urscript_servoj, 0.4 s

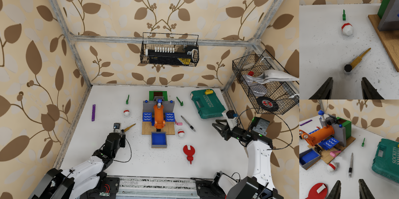R joints -32 60 47 -43 -60 -52, 272 -302 215, 70 59 -41, 65 -76 0, 30. L joints -26 57 6 19 -19 -11, 270 234 63, 86 -6 -51, -7 -100 -1, 49. Camera -128 51 879, 64 1 -77, 3 -100 1
servoj([-0.5514, 1.0403, 0.8181, -0.7479, -1.0515, -0.9137]) # right
rq_move(175) # right
servoj([-0.4618, 0.9930, 0.1022, 0.3354, -0.3243, -0.1883]) # left
rq_move(123) # left

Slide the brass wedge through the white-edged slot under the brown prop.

rq_move(176) # right
servoj([-0.4408, 1.1524, 0.0872, 0.5335, -0.2962, -0.1741]) # left
rq_move(119) # left
